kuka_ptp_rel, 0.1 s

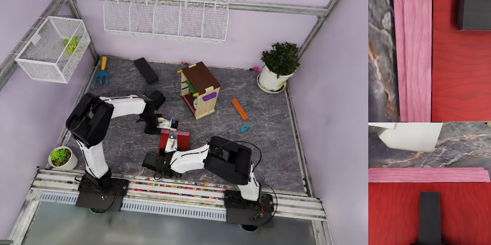R joints 79 116 62 -23 50 73, 202 33 25, 80 -1 -61, -2 -100 0, 18. L joints -28 106 62 -42 11 62, 275 116 14, -3 -22 -98, -100 2 3, 0. Camera -160 -30 888, 50 3 -87, 10 -100 2

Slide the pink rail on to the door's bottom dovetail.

R: PTP_REL {A1 -0.07, A2 -0.12, A3 0.12, A4 0.47, A5 0.86, A6 0.03}
R: GRIP(0.0)
L: PTP_REL {A1 -0.31, A2 0.15, A3 0.16, A4 0.12, A5 0.93, A6 -0.10}
